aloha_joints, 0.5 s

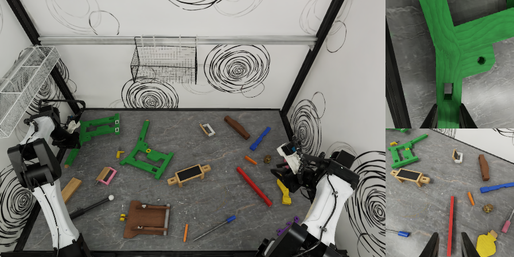R joints -42 70 62 -69 -51 -73, 252 -353 225, 63 49 -61, 61 -79 0, 26. L joints 22 138 118 -61 8 26, 474 482 43, 21 -7 -98, -7 -100 6, 26. Camera -125 -53 897, 64 -1 -77, -1 -100 1
[0.387, 2.409, 2.061, -1.070, 0.140, 0.450, 0.28, -0.735, 1.219, 1.074, -1.205, -0.893, -1.277, 0.27]

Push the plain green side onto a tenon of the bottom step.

[0.242, 2.291, 2.003, -1.101, 0.205, 0.391, 0.00, -0.376, 1.235, 0.987, -0.904, -0.590, -1.266, 0.36]
